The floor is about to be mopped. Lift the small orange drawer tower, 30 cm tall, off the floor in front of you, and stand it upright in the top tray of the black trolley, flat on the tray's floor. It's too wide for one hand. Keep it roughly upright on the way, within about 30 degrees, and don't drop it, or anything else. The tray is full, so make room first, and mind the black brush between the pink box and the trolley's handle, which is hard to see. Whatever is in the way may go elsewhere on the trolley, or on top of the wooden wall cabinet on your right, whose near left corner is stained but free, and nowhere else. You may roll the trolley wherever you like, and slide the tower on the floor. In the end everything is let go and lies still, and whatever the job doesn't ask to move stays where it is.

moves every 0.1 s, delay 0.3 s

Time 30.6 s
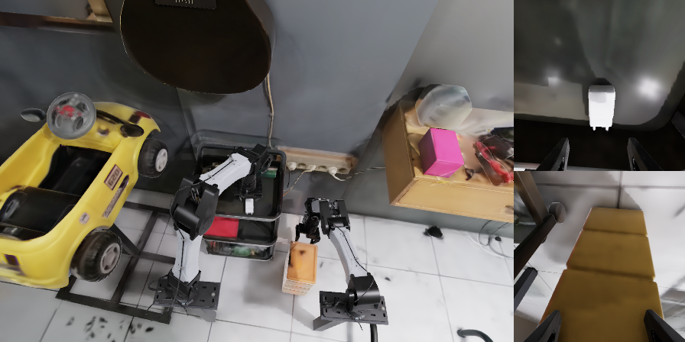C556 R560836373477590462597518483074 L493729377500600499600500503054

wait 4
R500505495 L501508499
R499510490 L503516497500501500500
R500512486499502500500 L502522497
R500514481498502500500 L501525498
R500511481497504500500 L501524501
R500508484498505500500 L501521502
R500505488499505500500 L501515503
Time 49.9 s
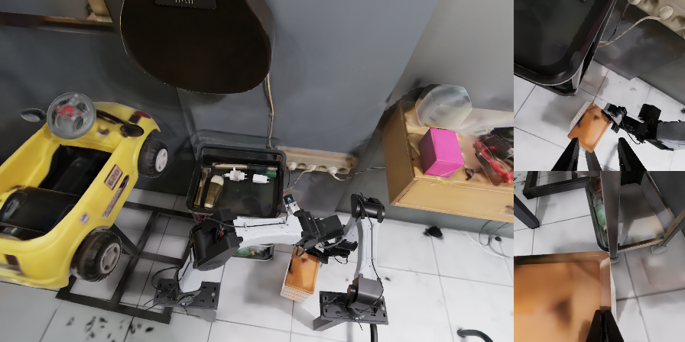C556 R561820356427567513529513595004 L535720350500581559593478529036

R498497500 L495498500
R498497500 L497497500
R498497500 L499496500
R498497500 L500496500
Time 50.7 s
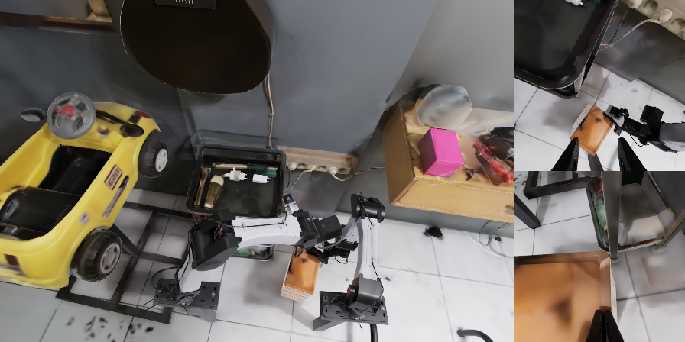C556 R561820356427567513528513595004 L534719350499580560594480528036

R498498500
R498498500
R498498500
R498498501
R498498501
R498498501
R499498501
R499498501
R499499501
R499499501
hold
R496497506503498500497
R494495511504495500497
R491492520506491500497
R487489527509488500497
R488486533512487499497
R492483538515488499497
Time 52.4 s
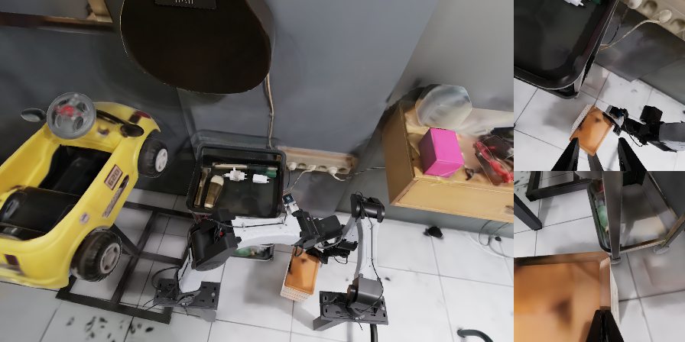C556 R560820356426566511527515595004 L534719350499580560594480528036

R501482540517495498497 L502508500
R508482539518501498497 L504517500
R514485532516508497497 L508531501502500500500
R517488527515513496497 L512543501
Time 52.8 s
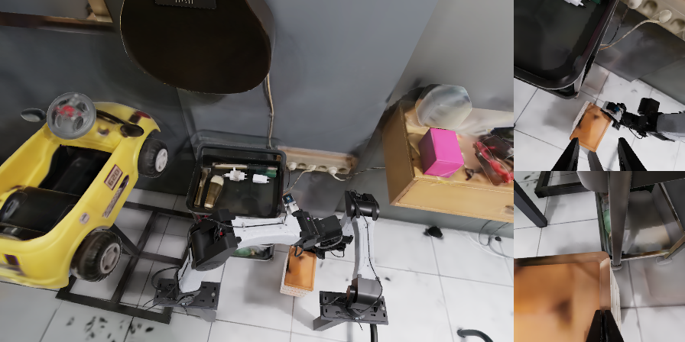C556 R557818361425566506517511598004 L534719350499580560594480528036

R517492524513513497497 L512540501
R518494523512514496497 L514541502503499500500
R520496523511516495497 L515540503504498498500
R519496524511515495497 L514538503504498499500
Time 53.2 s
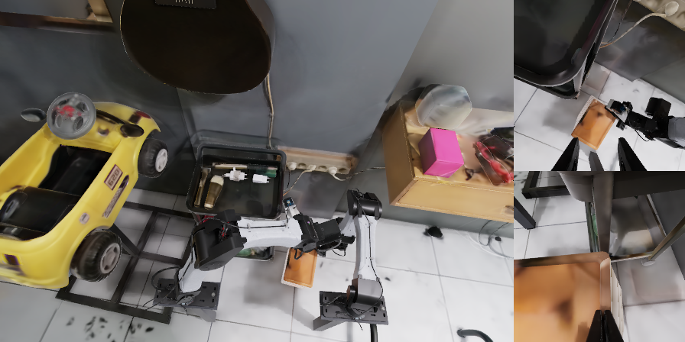C556 R559815362426566515524505597004 L535726350499579561594481527036

R521497523511517494497 L513544502503498499500
R523498523511518493497 L513545503504498499500
R522499522511517493497 L512540503504498499500
R524501521511518492497 L512543502504498499500
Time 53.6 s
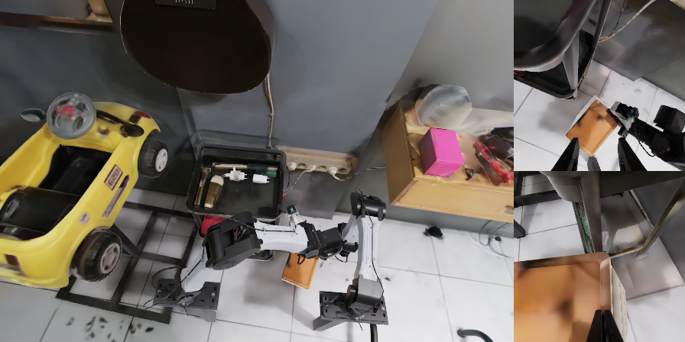C556 R561814361428565525538505593004 L538737350498578562594480528036

R525502519510519492497 L513543502504498499500
R523503516510518492497 L513538503504498498500
R525503514509519492497 L515540503504498498500
R527503514509520492497 L517539504504498497500
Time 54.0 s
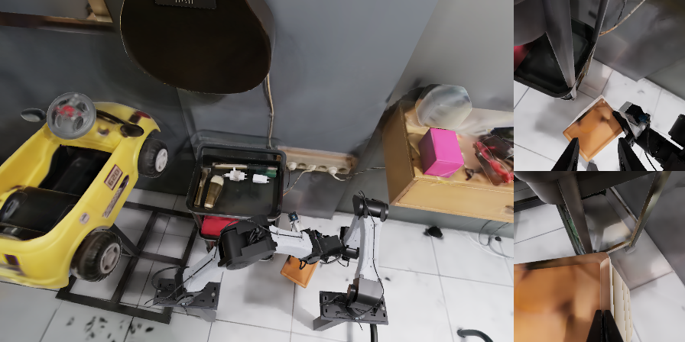C556 R564813361433565536551505586004 L541750350496577563594481528036

R526503514508519491497 L517535504504499497500
R529504513508520491497 L514539502504499498500
R531504512507521491497 L512542502505498498500
R531504512507520491497 L512538502504498498500
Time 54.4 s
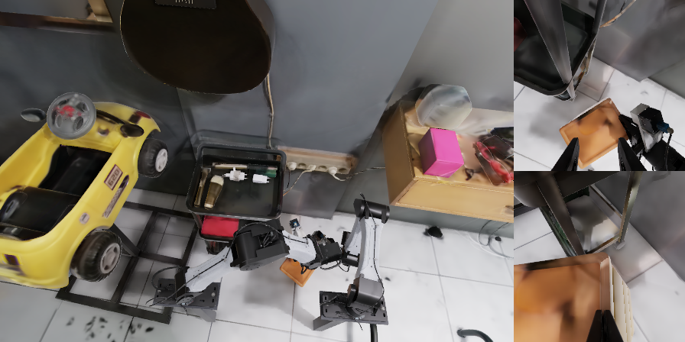C556 R568812360440565547565505576004 L544764350495576565594481529036

R535505512506521490497 L509542501505498498500
R538505511505522490497 L508543501506498498500
R537505511505520490497 L508539501506499497500
R541506510505521490497 L506542500506499497500
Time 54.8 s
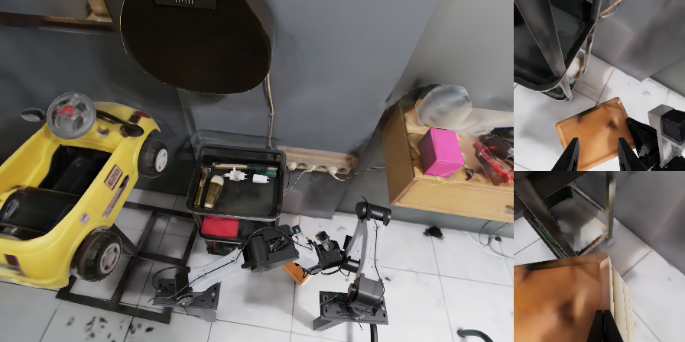C556 R572813360447565555575507565004 L546775350495574567593480530036

R543506509505521490497 L506543500506498497500
R542505510505519489497 L507539501506498497500
R542504511505518488497 L505542500506498498500
R540504512506516487497 L501541499507498498500
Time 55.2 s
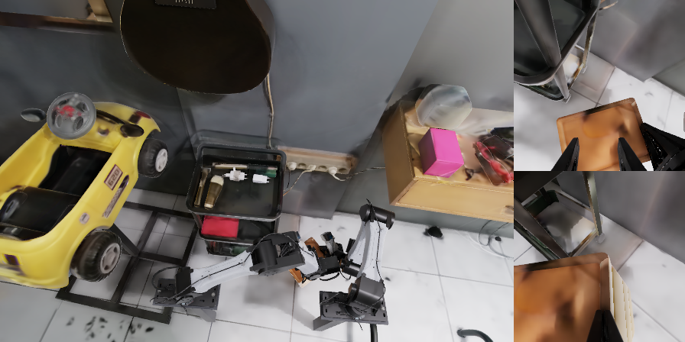C556 R576814359452565559583512554004 L547786349495572569593478529036

R539504511506514487497 L501540499506498498500
R536503512507513487497 L498536499506498499500
R533502513507511486497 L498531499505499499500
R530502514507509485497 L499525500505499499500
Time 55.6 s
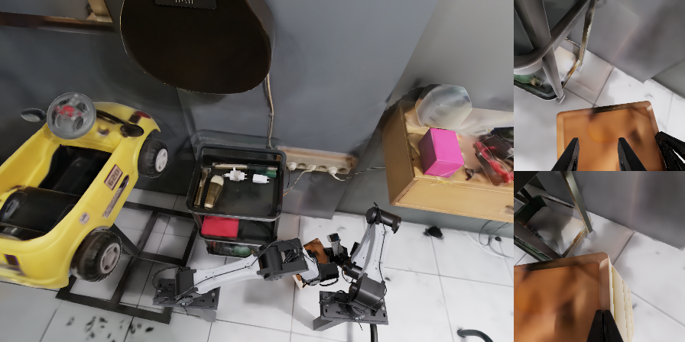C556 R581815357457566562589517543004 L549798349496569572592475529036

R529501515508508485497 L499522500504499499500
R530501514508508485497 L498520500504499499500
R529501514508508485497 L497517500503499500500
R528501515508507484497 L495516499
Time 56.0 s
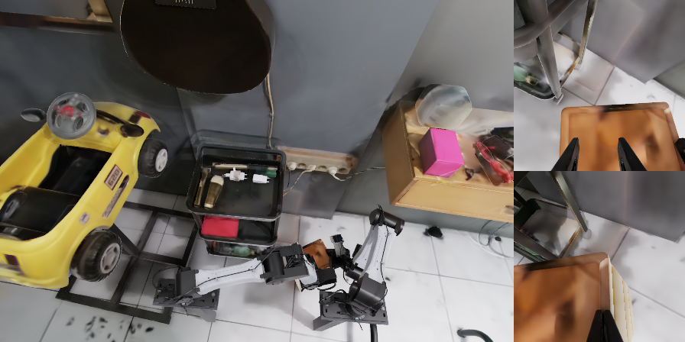C556 R584816356460566563591519538004 L549806348496566575592473529036

R526500515508506484497 L495517499
R526500515508506484497 L494517499503499501500
R526500516508506484497 L493519498503499501500
R526500515508506484497 L492517498
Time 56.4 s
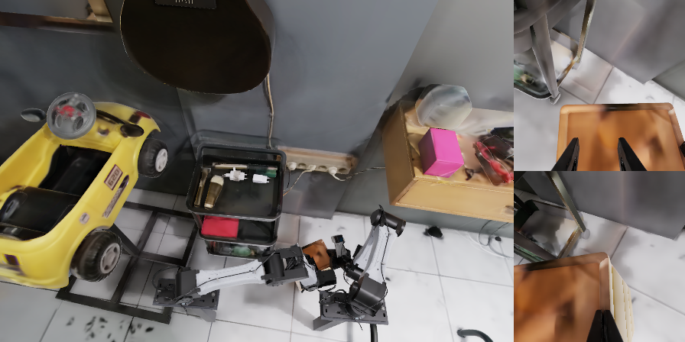C556 R585816356461566564591520536004 L550808349496565576591471529036

R526500516508505484497 L492514498
R525500516508505485497 L493510499
R523499515507504486497 L494509500
R519497513506503487497 L494509500
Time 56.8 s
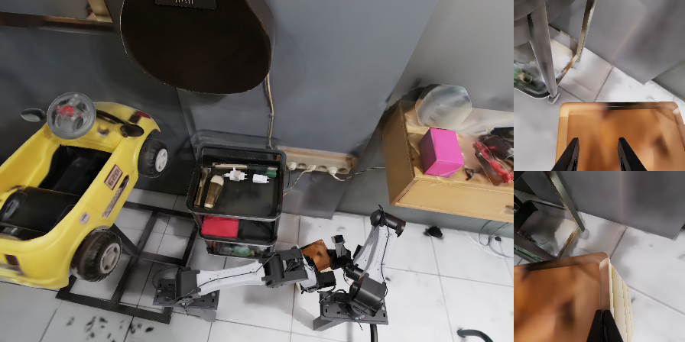C556 R585816356462566565592519535004 L550811348496564576591470529036

R515496511506502489497 L494508499
R512494511506502492497 L495506499
R509493510505501494497 L498502500
R506493509505500496497
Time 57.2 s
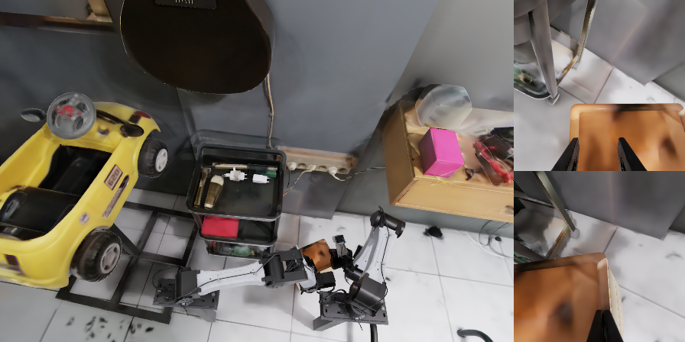C556 R588818357468567566594512533004 L550812348496564577591470529036

R504493508504500498497
R502494506503499499498
R500495504
R499496503
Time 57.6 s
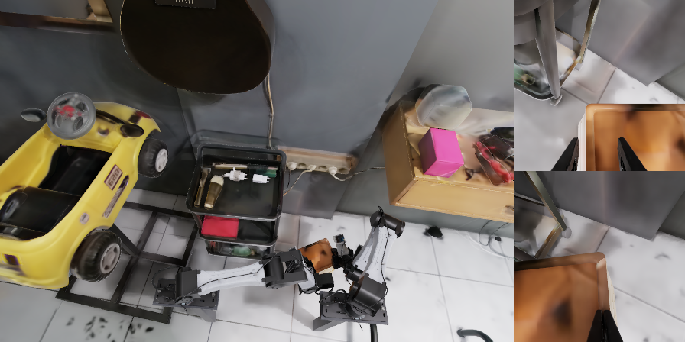C556 R591817358473568569595505532003 L549813348495563577591471529036

R499497503
R499497502
R503499501500501502498 L502501500499501500506
R507501499500502503498 L504501500499502501506
R512503496499506504498 L507502500499504501500
R515505494499508506498 L508504500499505502500
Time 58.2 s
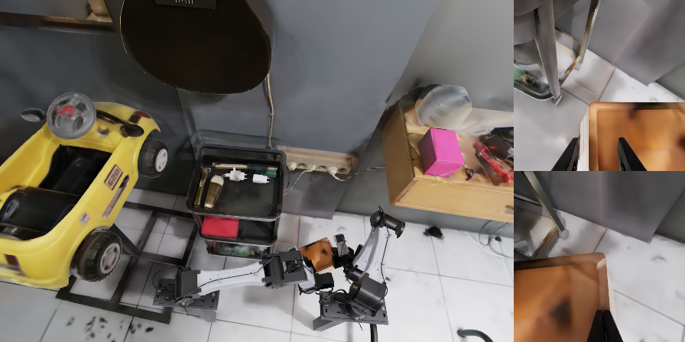C556 R591817359474567569595504532003 L549813348495563577591471529038

R514507491498510507498 L508507499498507503500
R512509487498511509498 L509509499498508504500
R508510484498511510498 L511510499497509504500
R504512481497511511498 L513510498497510504500
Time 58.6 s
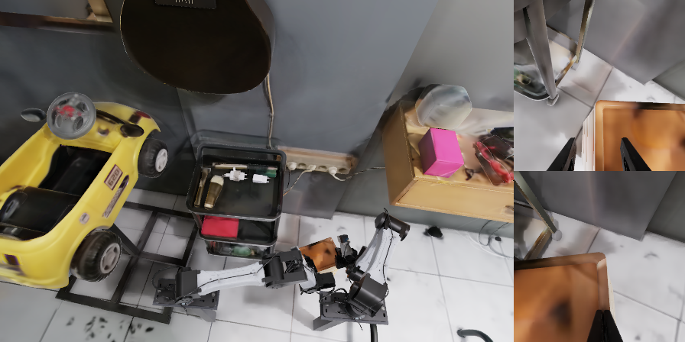C556 R597817358480567572597504524003 L551813349497563578592471526041

R496510484498507510498 L510508498497508503500
R494510486498505510498 L509509497496508502500
R493511486498504510498 L509509497496508502500
R492511487498503510498 L508509496496507502500
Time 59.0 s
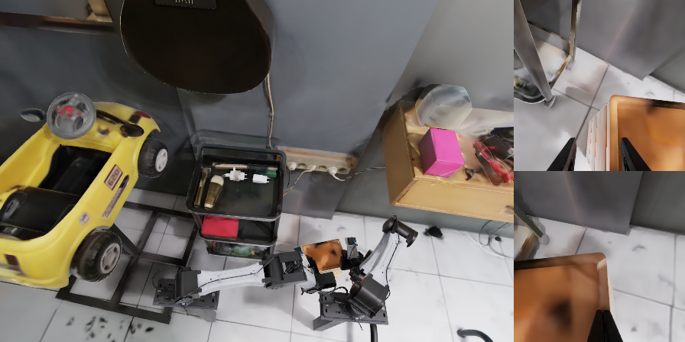C556 R603818355487566574599506512003 L554814349501562578595474520041

R492511488498502510498 L507510497496506502500
R491511489497501510498 L508510497496506502500
R489513487496501510498 L507509497496505501500
R487515485495501510498 L505508497496505501500
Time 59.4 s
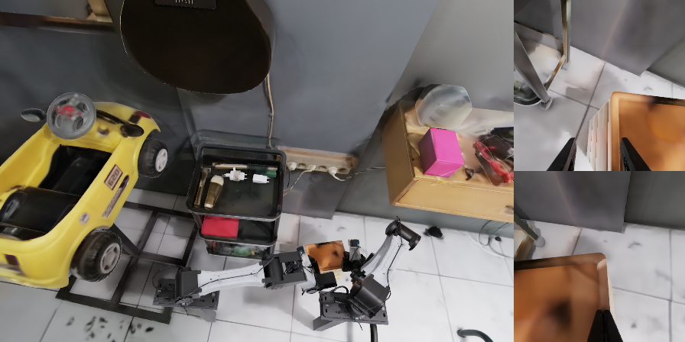C556 R605819354489566575599508508003 L556815349503563578596476515041

R485516484493501510498 L504507497496504501500
R484516484493501509498 L503507497496504500500
R484516484493501509498 L503507496496503500500
R484516484493501509498 L502507496496502500500
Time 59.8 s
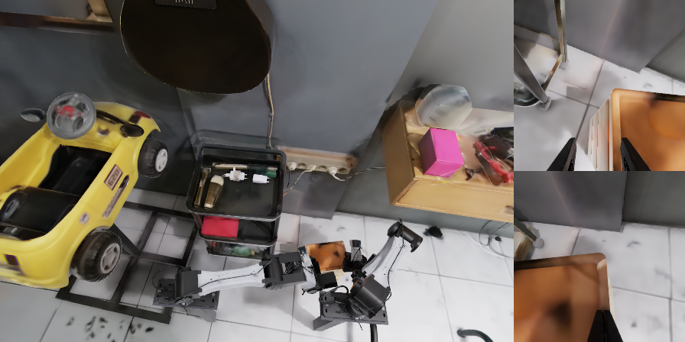C556 R607819354489566575599509507003 L557816349505563577597478512041

R484516484493501509498 L500507497497502500500
R484515484493501509498 L500506498497501500500
R483515484493501509498 L500505498
R483515484493501509498 L499505498
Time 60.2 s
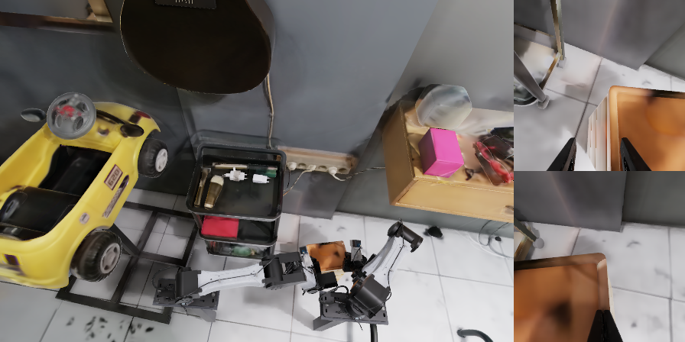C556 R607819354489566575599509507003 L558816348506564576597478511041

R483514484493500509498 L499503499
R484513485493499508498
R483512485493499507498
R483512486493499507498
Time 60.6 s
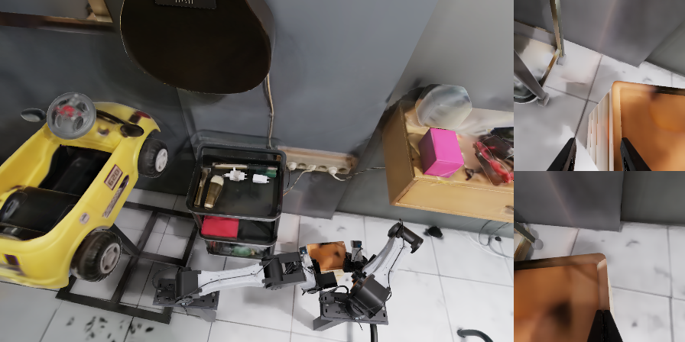C556 R607820354490565575599510505003 L558817348507566575597478511041

R483512486493499507498
R483512486493499507498
R483512486493499507498
R487513487494498508520 L504500503501501499512
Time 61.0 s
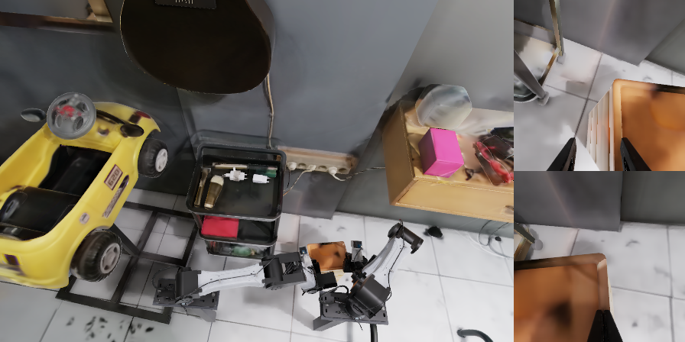C556 R607820354490565575599510505003 L558817348507566575597478511041

R491514489494498508520 L508500506501502498512
R495514490495498508515 L512501509501503496507
R499512491495498507500 L516501511501503495500
R502511492496498506500 L518501511501502495500
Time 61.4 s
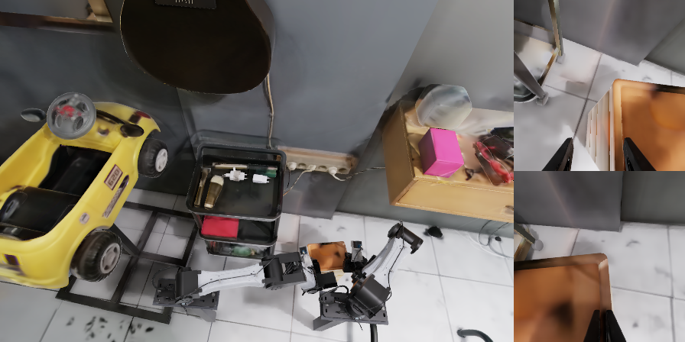C556 R607821354488565575599512505021 L559818348508566575597477510053

R505510494497499504500 L518500510501501496500
R509511495496499502500 L515501507
R512512496496500501500 L510503504
R511512495494501499500 L505505503
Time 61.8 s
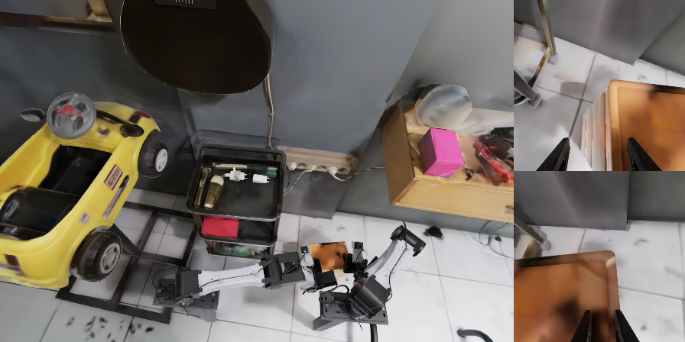C556 R607822354482563576598518508022 L562819349512565575596475507053

R510511493493502498500 L501507503
R508511492492503497500 L500507502
R509511492492503497500 L501506502
R509511492492503497500 L502505503
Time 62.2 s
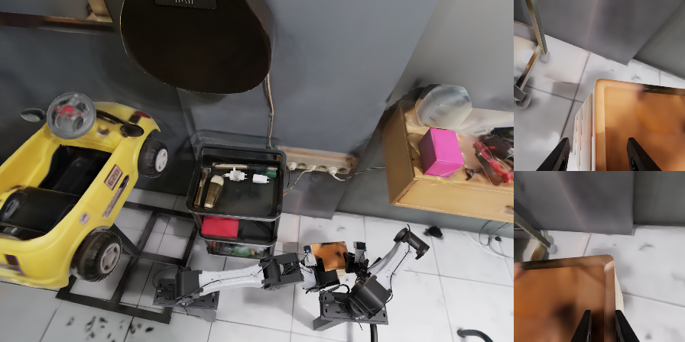C556 R608823355477559578597522512022 L565820350514564575596472506053

R509511492492503497500 L503504503
R509510493492503497500 L502504503
R509510493492504497500 L502505503
R509510493492504497500 L501503503
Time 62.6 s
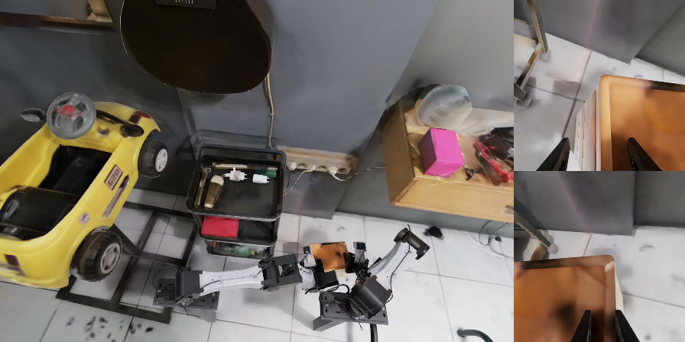C556 R608823355477559578597521512022 L565823350513565575596473506053

R509510493492504497500 L500502502
R509510493492504497500 L498502502
R509510493492504497500 L498502502
R509510493492504497500 L498502502
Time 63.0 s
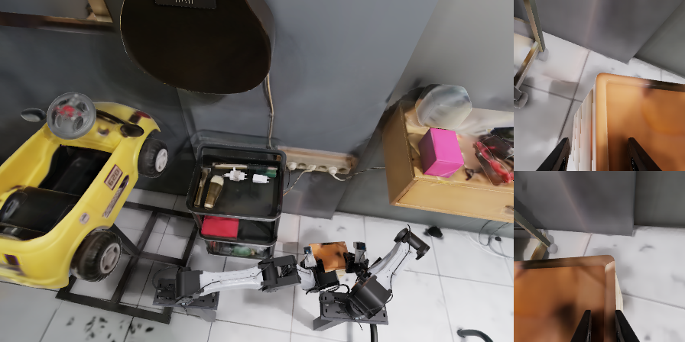C556 R608823355477559578597521513022 L566824350514564575596472506053

R509510493492504497500 L498502502
R509510493492504497500 L498502501
R509510493492504497500 L497502501
R509510493492504497500 L497502501
R509510493492504497500 L498502501
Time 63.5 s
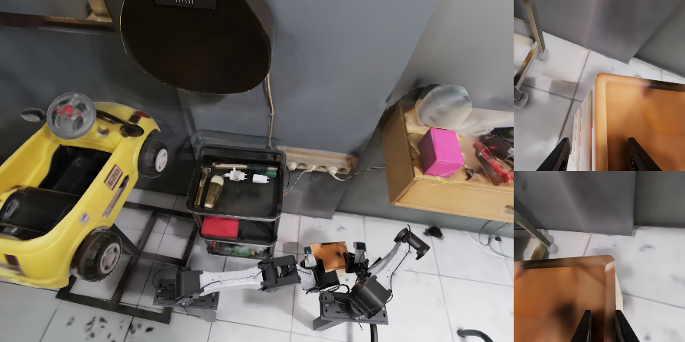C556 R608823355477559578597521513022 L566824350514564575596472506053

R509510493492504497500 L498502501
R509510493492504497500 L498502501
R509510493492504497500 L498502500
R509510493492504497500 L498502500
R509510493492504497500 L498501500
R509510493492504497500 L498502500
R509510493492504497500 L498501500
R509510493492504497500 L498502500
R509510493492504497500 L498501500
R509510493492504497500 L498501500
R509510493492504497500 L498501500
R509510493492504497500 L498501500
R509510493492504497500 L498501500
R509510493492504497500 L498501500
R509510493492504497500 L498501499
R509510493492504497478 L498501499499500501460
R508510493492504497478 L498501499499500501460
R507512492491504498492 L496503498499501503464
R505512491491504498500 L497503495496502503484
